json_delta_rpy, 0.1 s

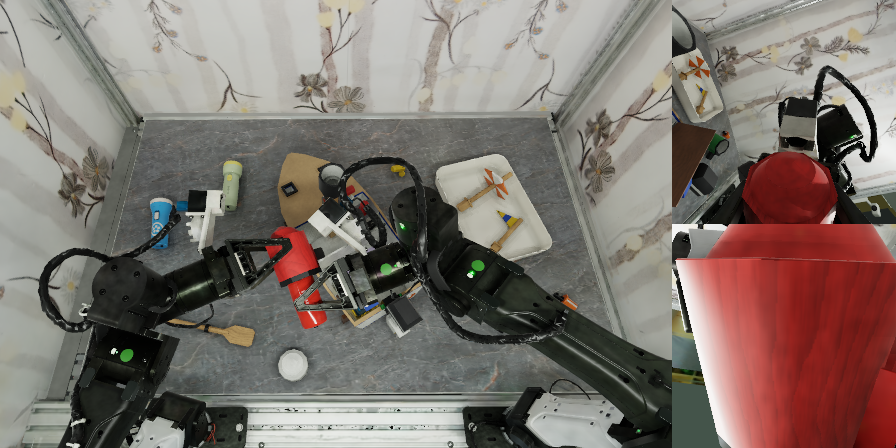R 151 75 329, -32 93 -17, 37 -4 -93, 38. L 215 109 355, 41 -91 3, -30 -11 95, 56. Camera 2 36 858, 45 0 -89, 0 -100 0

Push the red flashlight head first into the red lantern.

{"right": {"position": {"x": 2.2, "y": 0.3, "z": 0.7}, "rotation": {"roll": -0.2, "pitch": -0.4, "yaw": 0.1}, "grip": 0.00}, "left": {"grip": 0.15}}
